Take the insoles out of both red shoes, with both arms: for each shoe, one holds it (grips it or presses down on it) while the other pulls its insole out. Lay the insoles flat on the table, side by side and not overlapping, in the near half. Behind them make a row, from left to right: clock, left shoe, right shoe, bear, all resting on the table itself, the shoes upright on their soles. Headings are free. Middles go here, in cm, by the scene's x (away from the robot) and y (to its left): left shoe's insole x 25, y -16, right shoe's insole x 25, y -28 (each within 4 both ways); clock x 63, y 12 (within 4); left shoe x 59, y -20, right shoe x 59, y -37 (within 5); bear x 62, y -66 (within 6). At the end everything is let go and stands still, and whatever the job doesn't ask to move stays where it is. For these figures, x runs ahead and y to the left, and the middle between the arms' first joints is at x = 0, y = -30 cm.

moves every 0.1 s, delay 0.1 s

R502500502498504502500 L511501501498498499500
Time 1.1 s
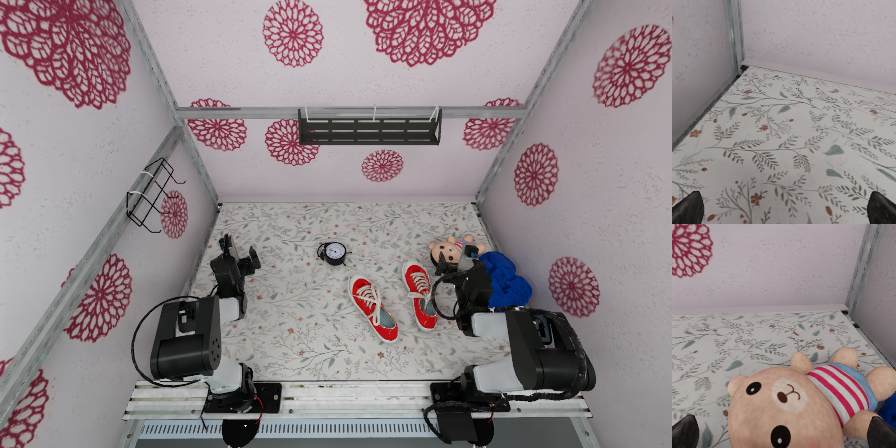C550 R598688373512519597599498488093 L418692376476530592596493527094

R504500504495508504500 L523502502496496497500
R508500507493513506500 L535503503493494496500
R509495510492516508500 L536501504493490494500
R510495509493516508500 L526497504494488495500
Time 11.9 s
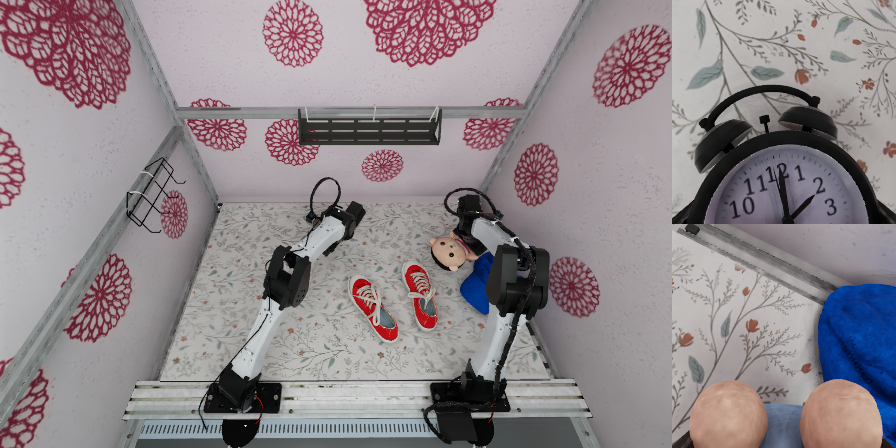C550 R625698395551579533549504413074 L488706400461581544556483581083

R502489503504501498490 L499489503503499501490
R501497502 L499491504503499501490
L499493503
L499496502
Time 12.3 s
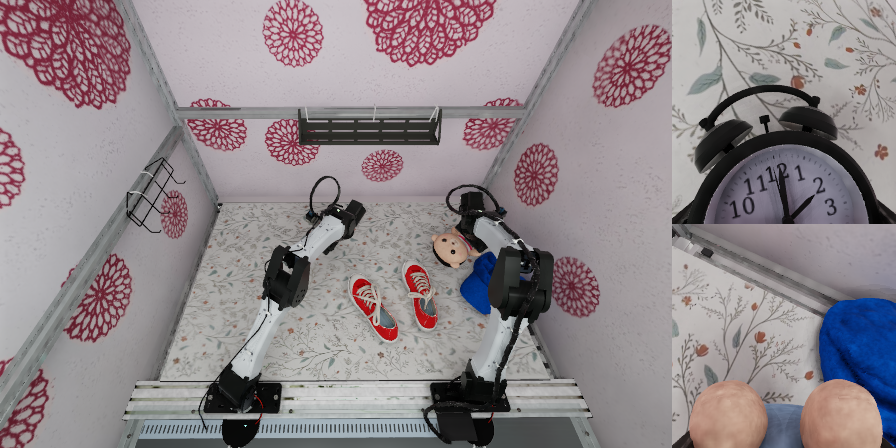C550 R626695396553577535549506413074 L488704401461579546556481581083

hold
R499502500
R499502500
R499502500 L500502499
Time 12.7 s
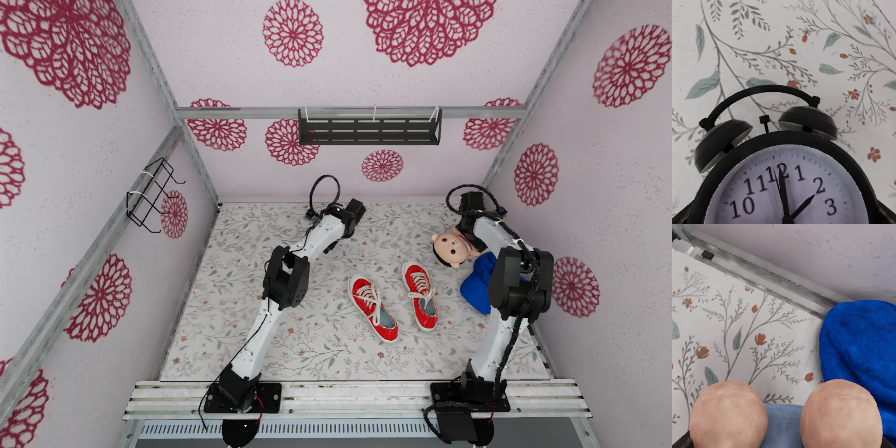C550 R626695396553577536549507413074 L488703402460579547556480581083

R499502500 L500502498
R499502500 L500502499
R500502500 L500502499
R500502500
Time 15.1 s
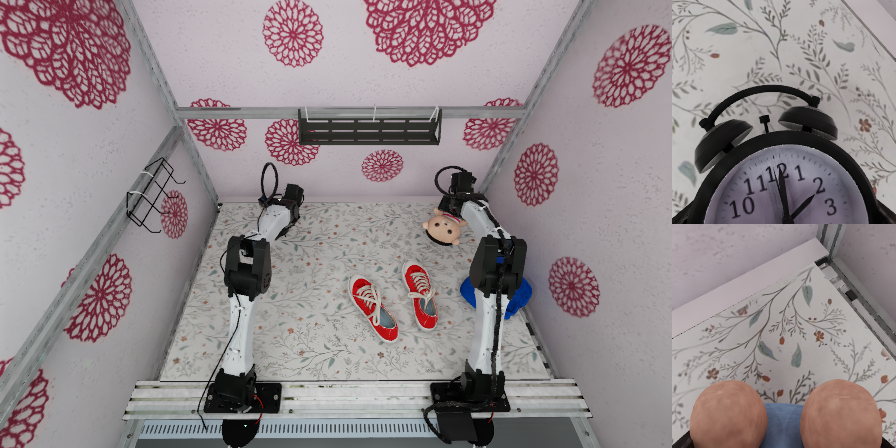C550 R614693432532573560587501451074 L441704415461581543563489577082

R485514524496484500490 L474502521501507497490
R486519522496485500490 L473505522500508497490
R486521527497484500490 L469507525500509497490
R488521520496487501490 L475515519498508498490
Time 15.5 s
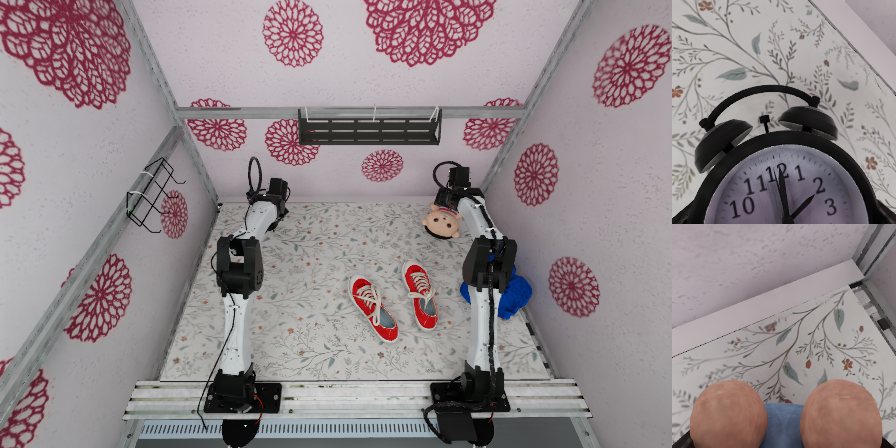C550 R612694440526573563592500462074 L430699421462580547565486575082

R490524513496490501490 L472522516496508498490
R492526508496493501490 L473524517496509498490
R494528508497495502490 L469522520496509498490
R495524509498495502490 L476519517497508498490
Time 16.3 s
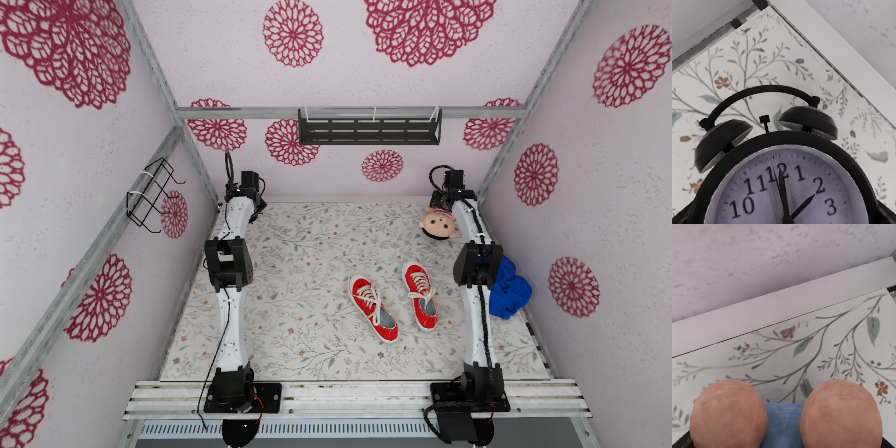C550 R611703445523575562594498467074 L410702429463580547569489572082

R495512503500496502490 L492532509497506497490
R495503504501497501490 L496530510498505497490
R495503504501497501490 L499529512499505497490
R496501503501497502490 L500529510500505497490
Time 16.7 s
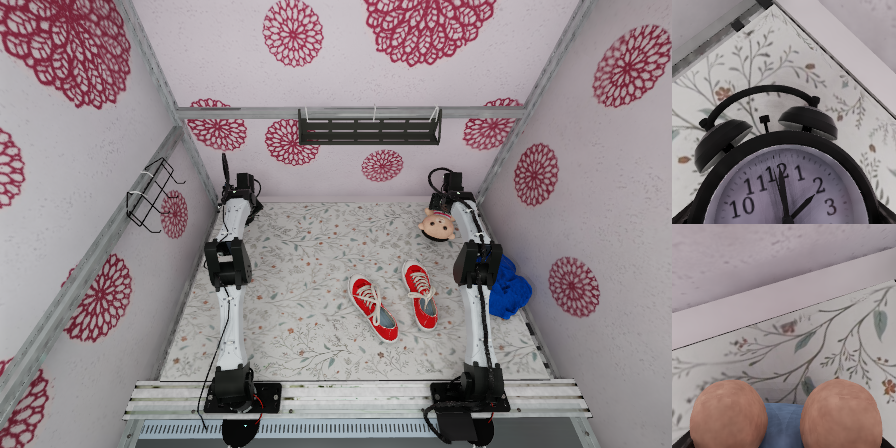C550 R610706445523576561594498467074 L407706430464581546570491571082

R495501503501497502490 L499529508499504497490
R495501503501497502490 L498526508500504497490
R496501503 L498527508500503497490
R498501502 L499528508501503497490
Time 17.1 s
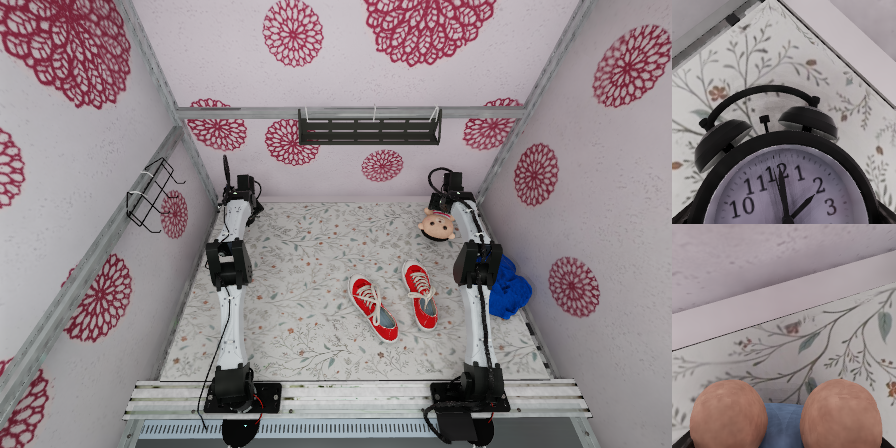C550 R609706445521576562595500469074 L407708430464582545570492571082

R499501501 L500528509501503497490
R501501501 L501526508501503497490
L501524508501503497490
R501502500 L501524507501503497490
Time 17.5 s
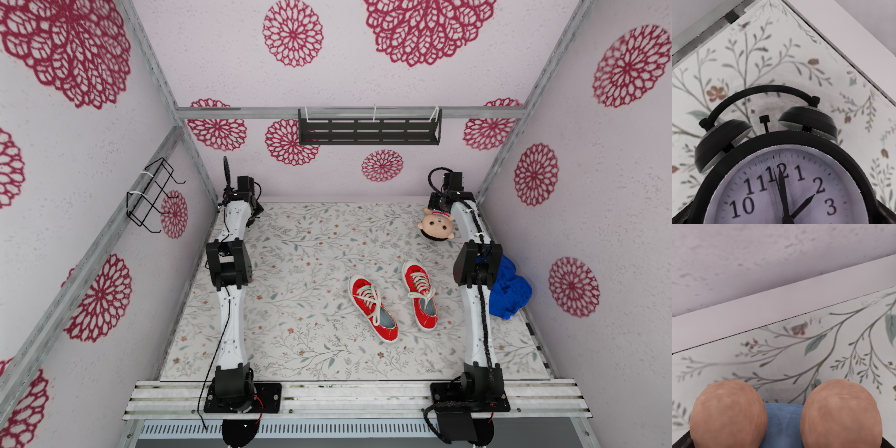C550 R609706446519575563595501470074 L406709431464581546570491571082

R501502500 L501524506500503497490
R501502500 L501524505500503497490
R501502500 L501522506500503497490
R501502500 L501521505500503497490
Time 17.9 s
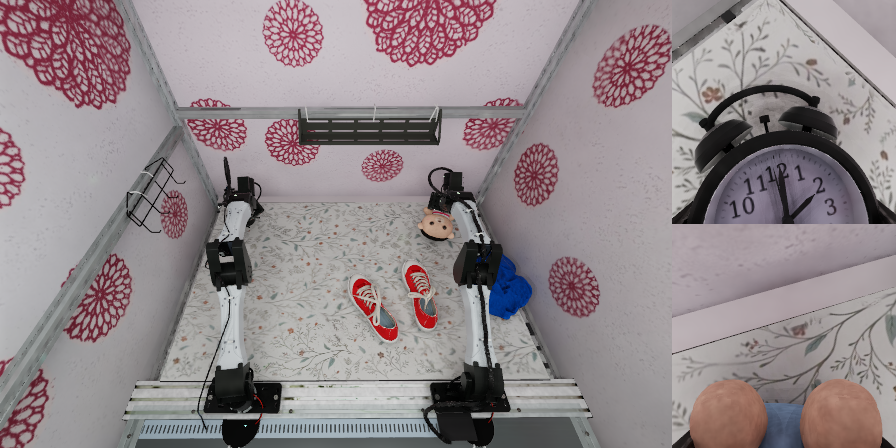C550 R609706446519575563595501470074 L407711432465581547571490570082

R501502500 L501516503499502498490
R501502500 L501508502
R501501500 L501499502
R501502499
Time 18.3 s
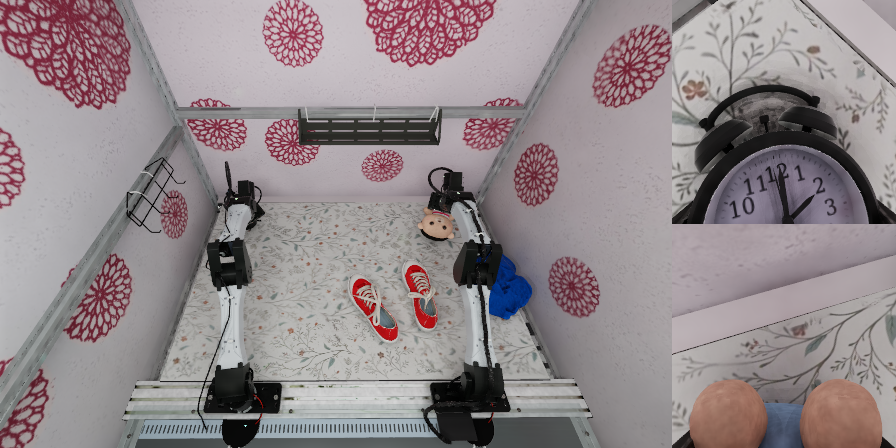C550 R609706446519575563595501470074 L407716432467582546572490569082

R501502499
R501502499
R501502499
R501502499
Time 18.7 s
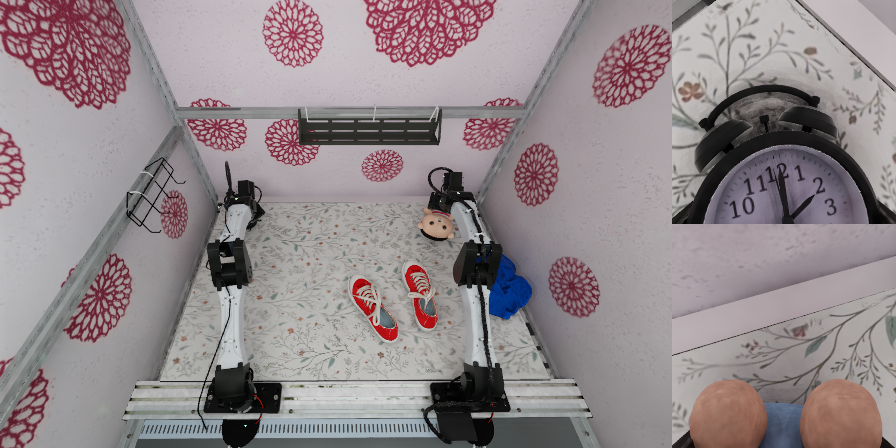C550 R609706446519575563595501470074 L407716433468582547572489569082

R501502499 L500499498
R501502499 L500499498
R501502499
R501502499
R501502499499500499520 L500499498500500500514
R500502499499500499520 L500499498500500500511
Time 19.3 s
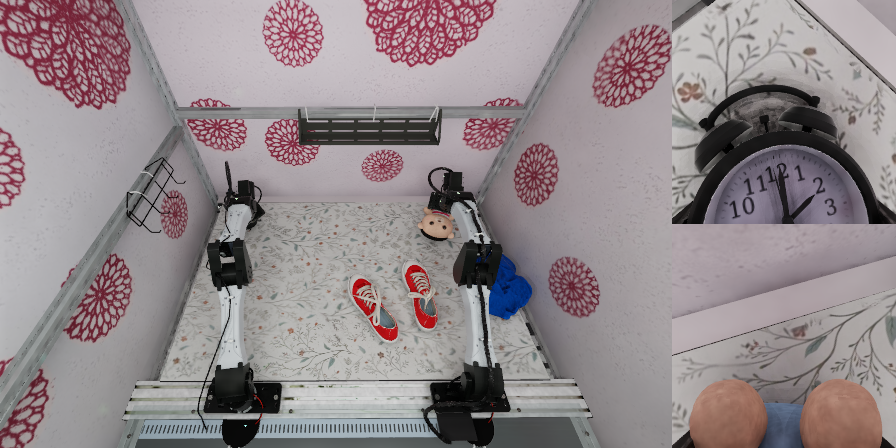C550 R609706446520575563595500470075 L407716433468582547572489569083

R500502499499500499518 L500499498500500500510
L500497499
L499495501
L499492502
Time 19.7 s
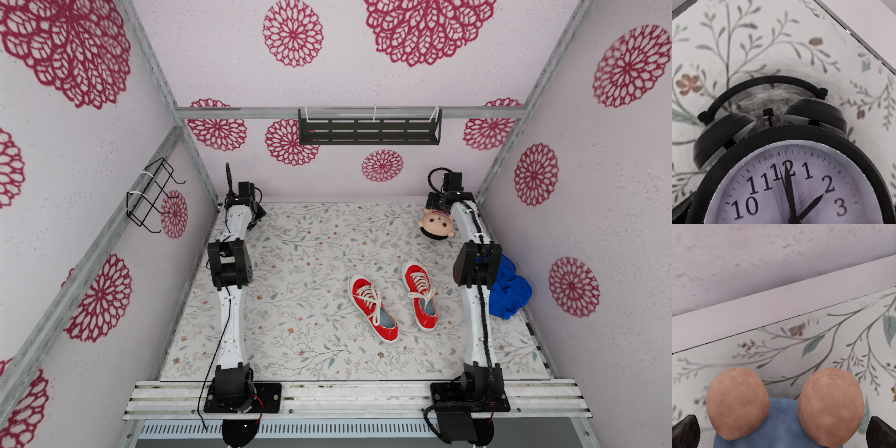C550 R609706446520575563595499470092 L407718432468583546572490569092

R499491500501500500500 L499483502503500500500
R499482500503500500500 L499473502505500501500
R499469501505500500500 L499459502507500501500
R499457501507500500500 L499448502509500502500
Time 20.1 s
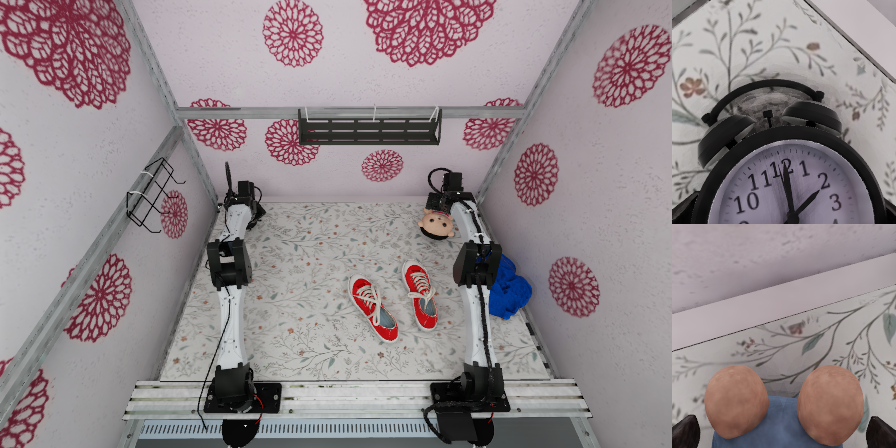C550 R609707445520576562595499470092 L407714431467582547572489569092

R499443501509500500500 L508447497510505501500
R499430501511500499500 L518453489509510501500
R495425493511498499500 L530468483507516500491
R490428483510496499500 L537477485507521499491
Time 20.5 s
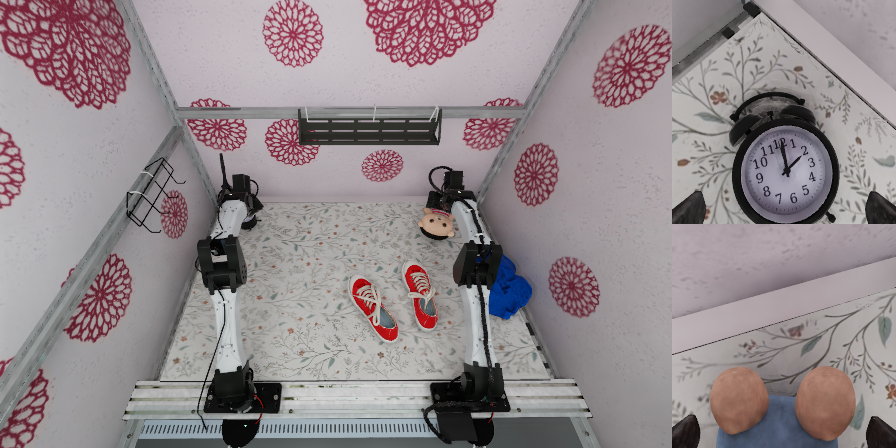C550 R609701445521574564595499470092 L409700426470579554575485564089

R488438480509496499500 L536486492506520499494
R482447480510494500491 L540491493505521499493
R477461478510492500491 L541491492505521498493
R475473473507491501494 L539492489504521498500
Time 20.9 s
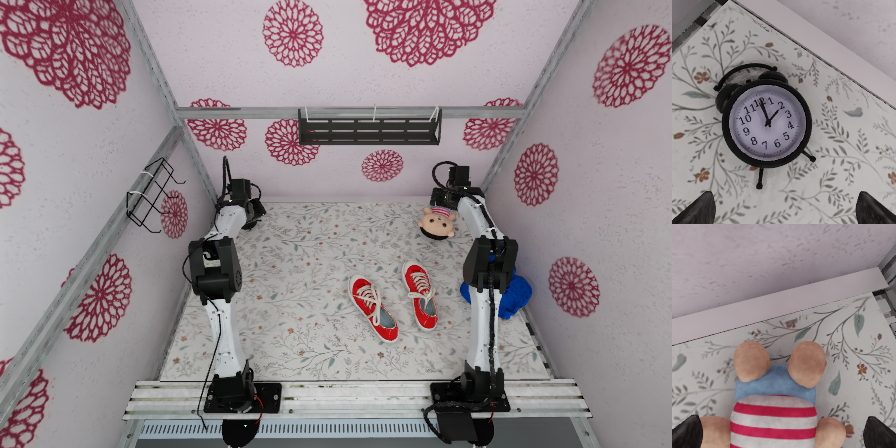C550 R606692435519574564596498473084 L418698419481578560585483549078

R474473472507491501493 L540488488505521498493
R474468473508490501493 L541486488506522498493
R476466474508491501500 L540488488505521498500
R475467472508491501494 L541489487505522498493
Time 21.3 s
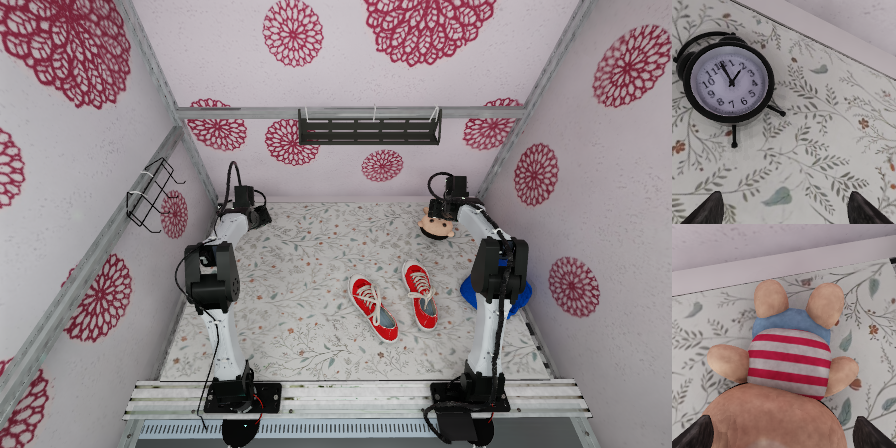C550 R600694423515577562598497481077 L428696413493577563592481533071

R474470470507490501494 L542491486504522498493
R475475470506491502500 L540493484503521498500
R474476469505490502493 L541493484503522498494
R474477468505490502493 L542493482504523498494
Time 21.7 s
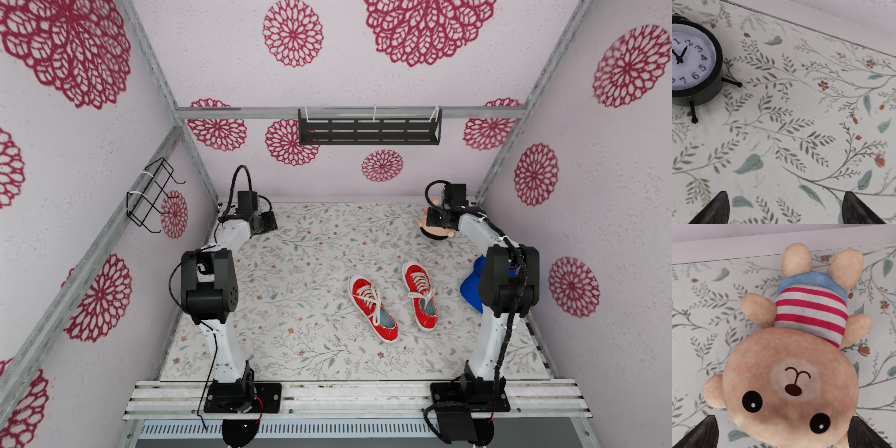C550 R594692413510577563599497488069 L438694407506576565597479515063

R475479468505491502500 L540494483504521498500
R475480467505491502494 L541495482503522498493
R474480466505491502494 L543494482503522498493
R476482467504491502500 L540495482503521498500
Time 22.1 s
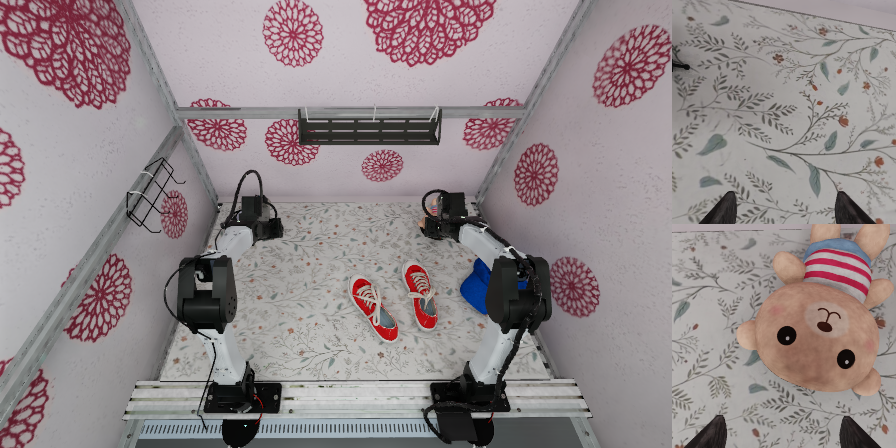C550 R587692401505578562600497496060 L448693400519575563597478496054

R475483466504491502493 L541496479503522497493
R475484464503491502493 L542497478503523497493
R476486465503491502500 L540497480503522497500
R476487464502491502493 L542497479502522497493
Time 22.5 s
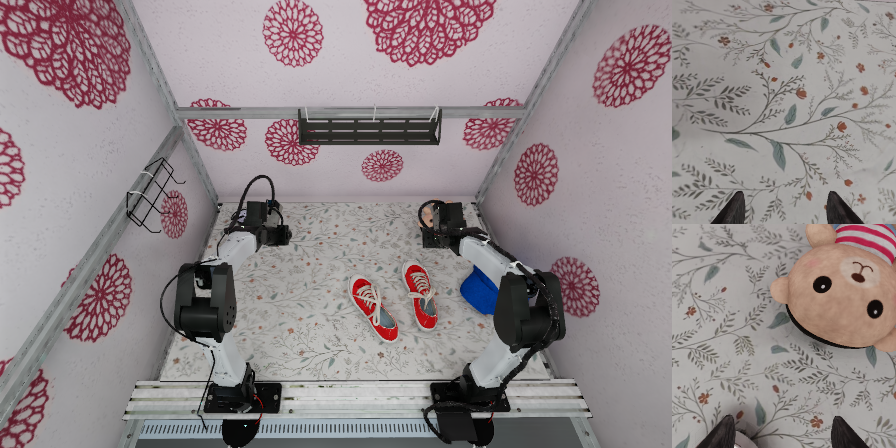C550 R581691390501579562600496504054 L458693393532574559595477478047

R476489461501491502493 L542497478502522497493
R477492462500492502500 L539498477502521497500
R477493459500492502494 L540500475501522497493
R477494458499492502494 L541501473501523497493
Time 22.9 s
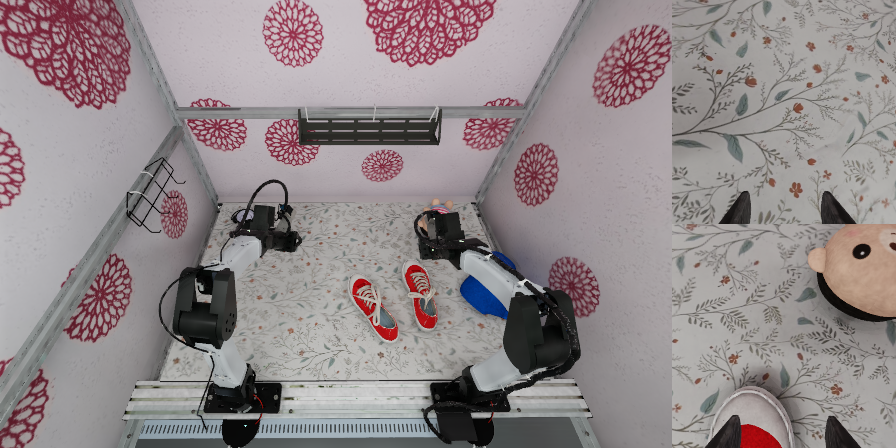C550 R574690379496579561599496512045 L468692387543572554589476460038

R479496459499492502500 L539501474501521497500
R479496458499492502493 L540501471500522497493
R479497457498492502493 L540501471500522497493
R480498458498493502500 L538500472499521497500
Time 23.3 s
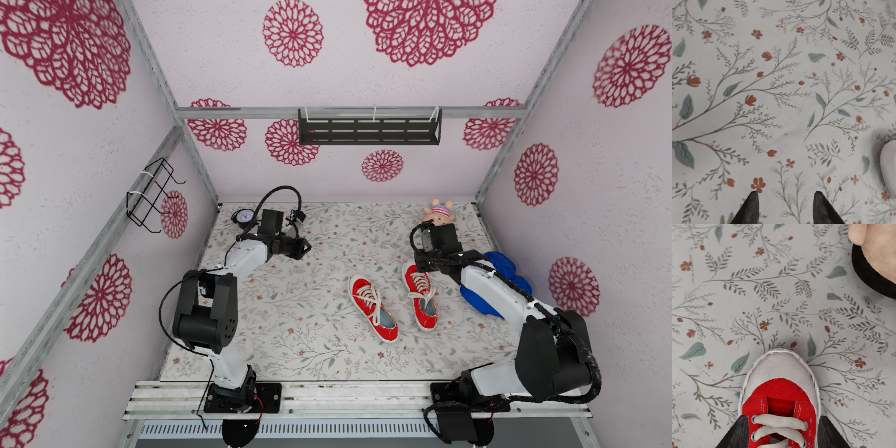C550 R567690367491580559598496521036 L478692381554571546579477444029

R481498458498494502494 L538502470499522497493
R481500456497495502494 L539502469499522497493
R484501458497496502500 L537502470499521497500
R484501457497496502493 L538501468498522497493
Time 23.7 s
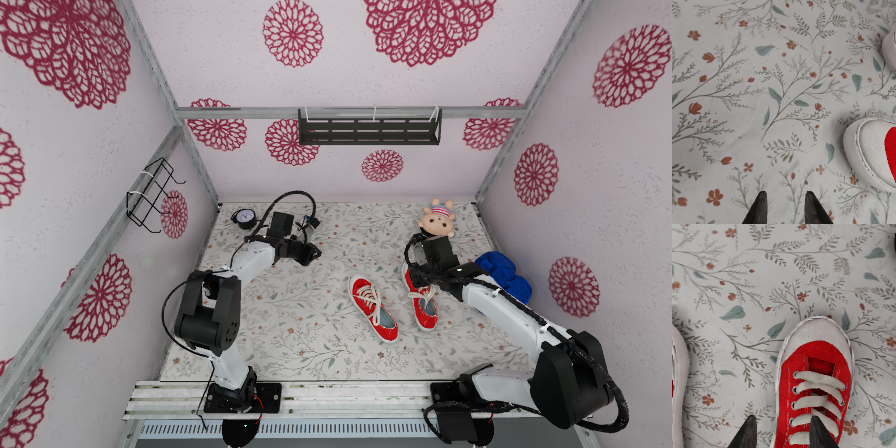C550 R560689355485582556595496531030 L488692374562570536567477430022

R485502456497496502493 L538501467498522497493
R486502458497497501500 L535501469498521497500
R487502458497497501494 L537501470498522497493
R487503458496497501494 L537501470498522497494
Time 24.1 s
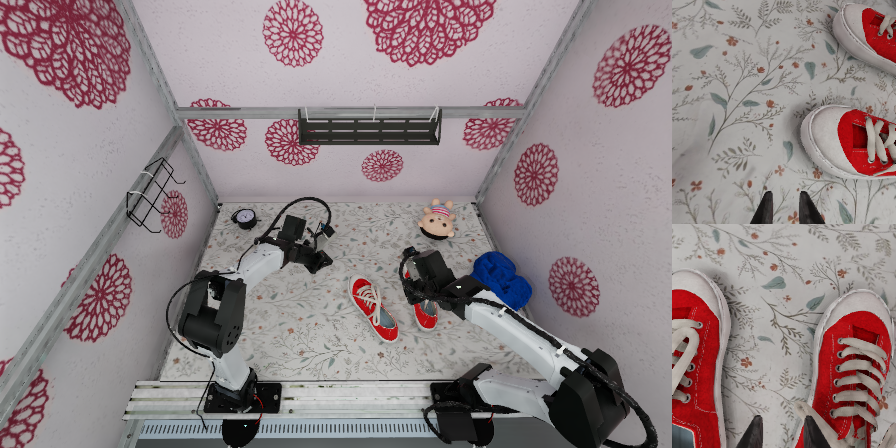C550 R553690344481583553592497539021 L498692366568569524552477418013

R489504459496498501500 L536500473498521497500
R490503461496499501493 L536502474498521497500
R492504464497500501493 L533504476497519497500
R494504468497500501500 L529505477497517497500
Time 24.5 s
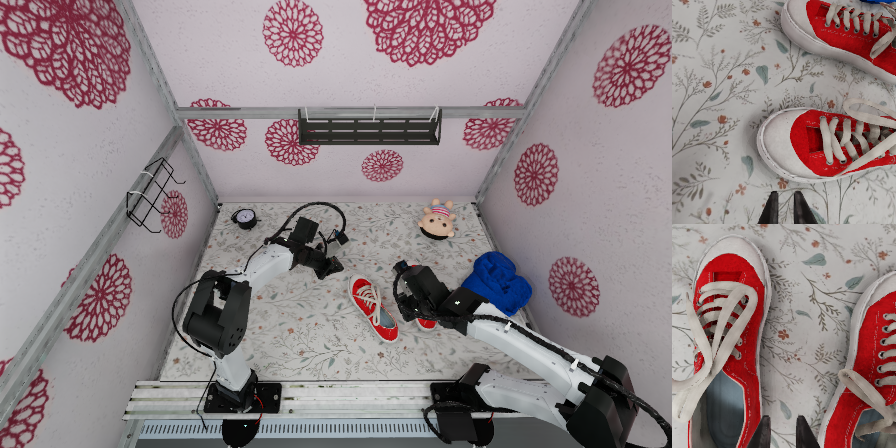C550 R547690332477584548589498546012 L507691359572568512536478409010

R497504473 L526505480496515497500
R501502481498502501500 L520504485496512498500
R502502484499503501500 L518504487496510498490
R503502486499502501500 L516504487496509498490
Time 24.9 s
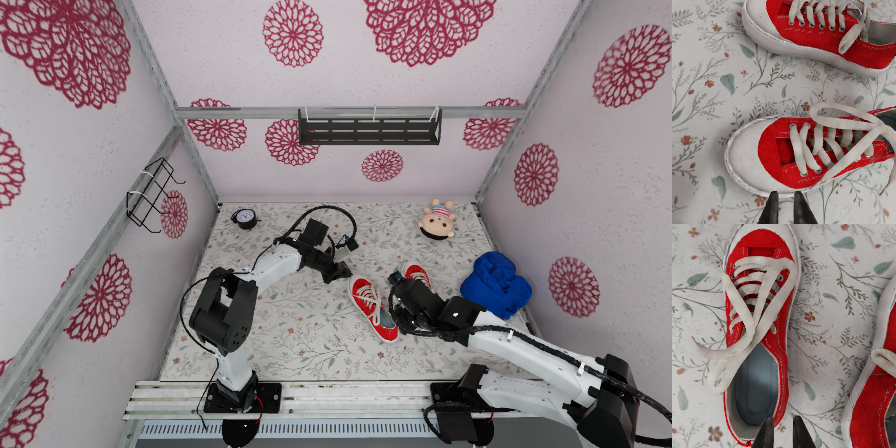C550 R544691326476585546587498549012 L513691355573568505526478406002

R502501486 L515504487496509498500
R502501487 L515504489496509498500
R502501488499502502500 L515504490496508498500
R502501488 L515504490496508498500
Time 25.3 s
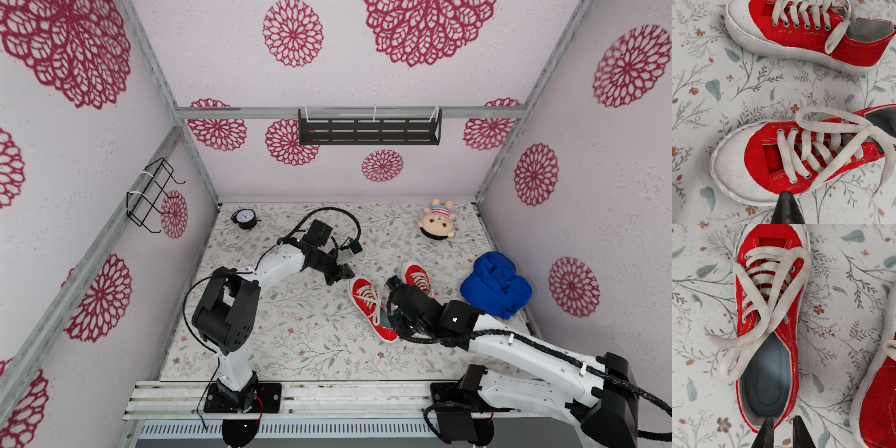C550 R542691322476586545587498550012 L515692353574567502521479405000

R503501489499502502500 L514504488495508499500
R504501490 L512504490495507499500
R505501493 L510504492495505499500
R506501495 L508504493495504498500
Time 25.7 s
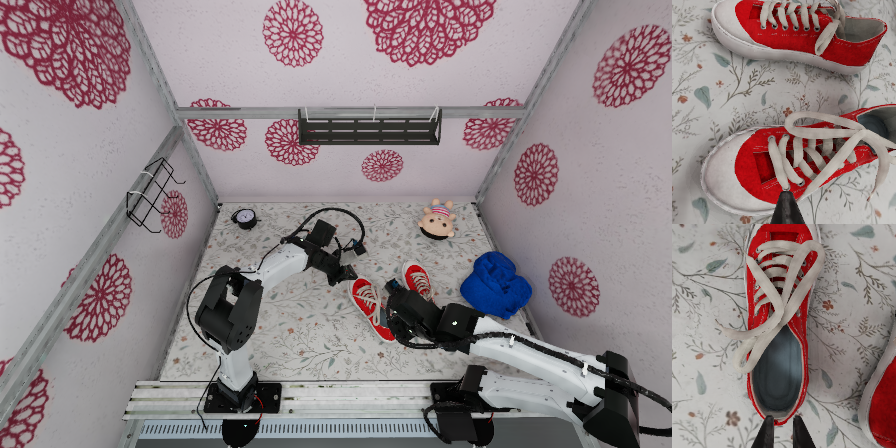C550 R542691320475586545586499551012 L517691352574568499518479404000

R506501496 L508505494495504498500
R506501497 L508505494495504498500
R506501497 L507505494495504499500
R505500497 L506504494496503499500
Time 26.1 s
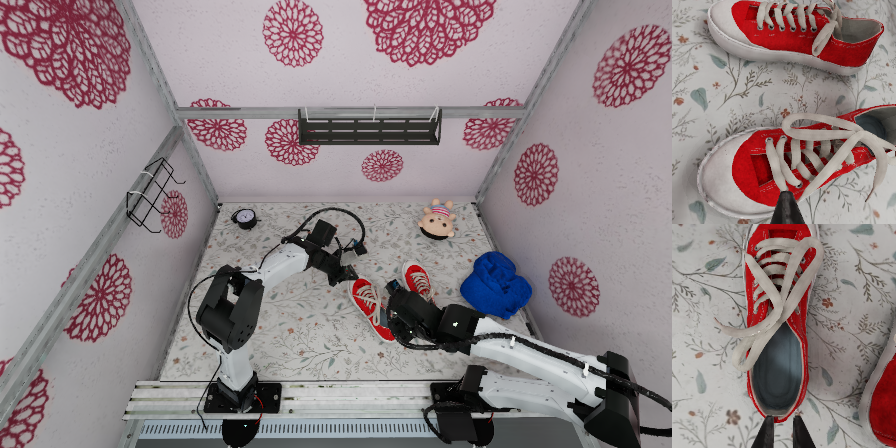C550 R542691320475586545587499550012 L518692351574567496516477404000

R503500498 L504501496497502499500
L502499498
hold
hold
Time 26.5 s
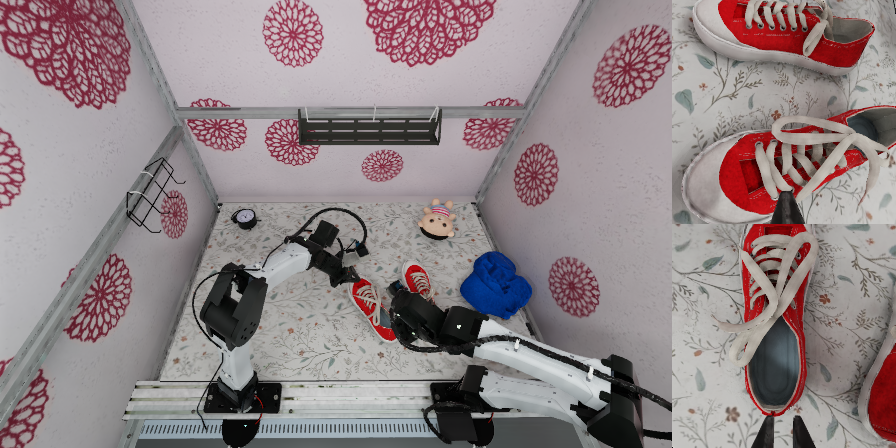C550 R543691319475586545588500548012 L519692350575566493514474404000

hold
hold
R496506504496499497500 L503512501
R493511508492500495500 L507523502
R487521514486500492500 L509532502
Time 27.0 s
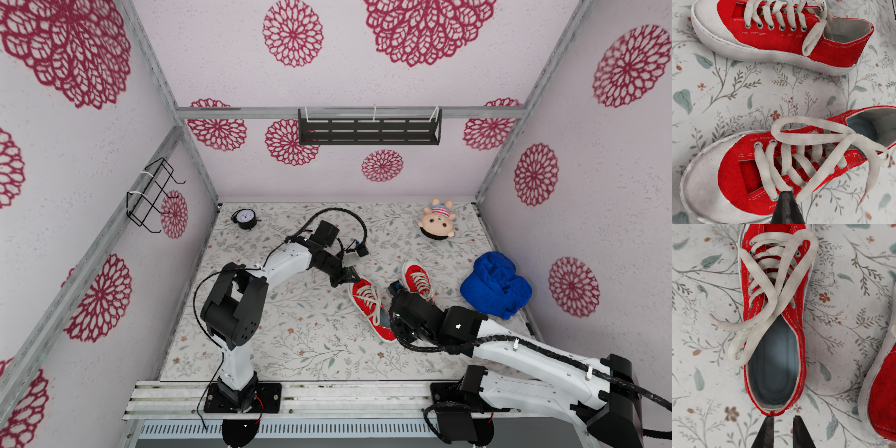C550 R543693320478588543588499548012 L520694351575566493513474404000

R480525519482499492500 L508538500
R481530516486498496500 L505533500
R485530510491497500500 L503526502
R489528506496497503500 L502518504
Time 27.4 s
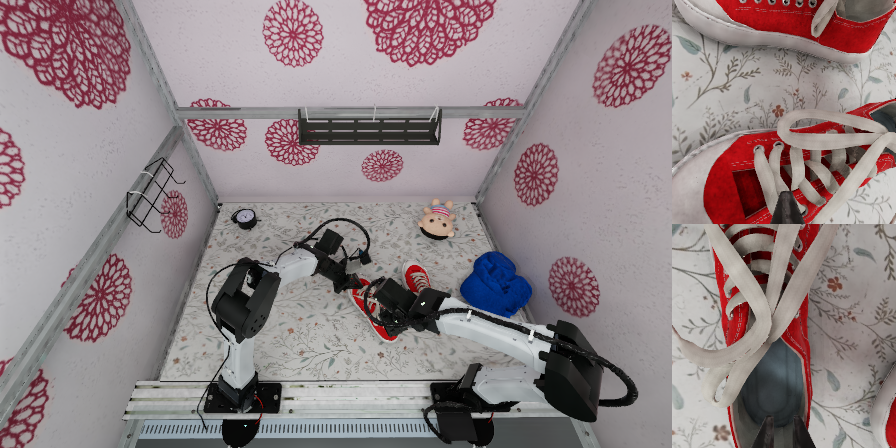C550 R540704324489595529589497546012 L522704350575566491512473404000

R492519504498497503500 L501512503
R493518504499498502500 L501513501
R494517503499498502500 L500514500
R497520502 L499516499
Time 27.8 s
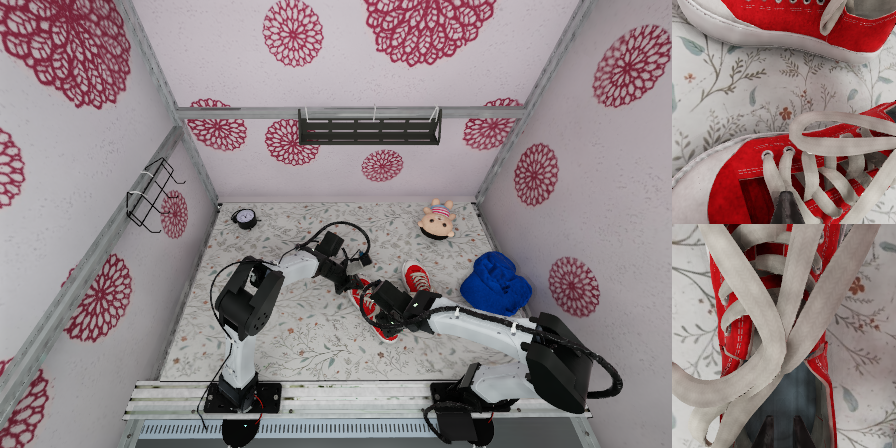C550 R538709325486595529588498547012 L523706351576565492512475404000

R498516500498498501500 L498514499
R499513500498498501520 L498511499
R499511500498498500520 L497511497499498502500
R501513499498498500515 L496511497499498503500
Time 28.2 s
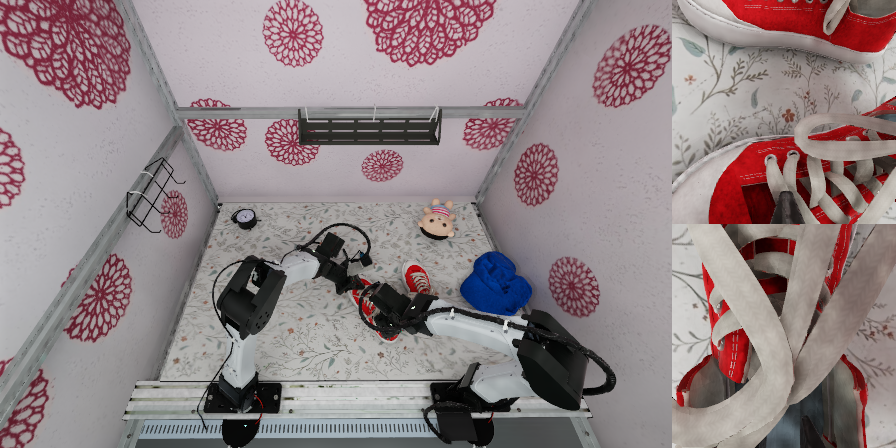C550 R538712326485594530588499547031 L523707351576565493512476404000

R502515499498498500505 L496511496498498503500
R503516498 L496511496498498503500
R502516498499498500500 L496510496498499503500
R502515499 L496510496498499503500
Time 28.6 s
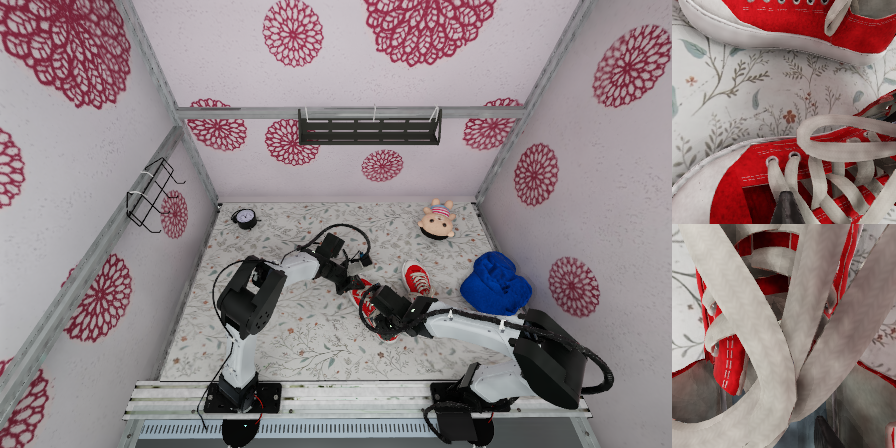C550 R538715326484594531588500547035 L524707352577564494512476404000

R502513499 L495510496498499504500
R501509499 L495509496498499504500
R502508499 L496508497498499503500
R503507498 L496508496498499503500
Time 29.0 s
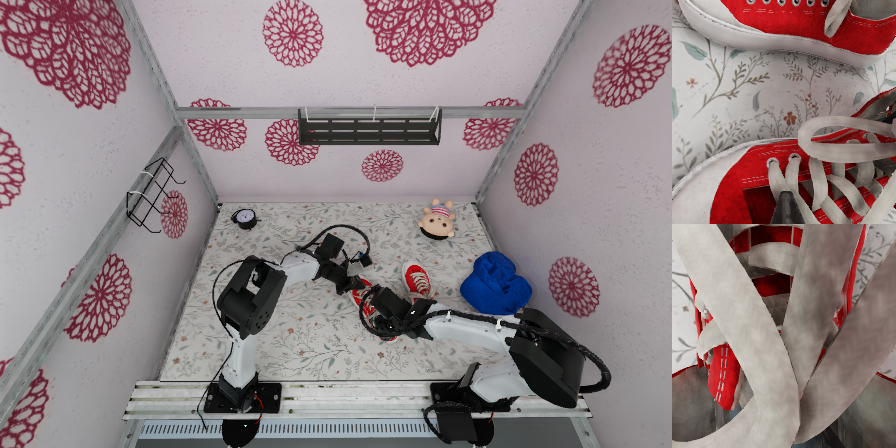C550 R537716326483593532588500547035 L524707352577563494512477403000

R503507498498498498500 L496508497498499503500
R504507497498498498500 L496508496498499504500
R503507497 L496507497498499504500
R503506497 L496507497498499504500
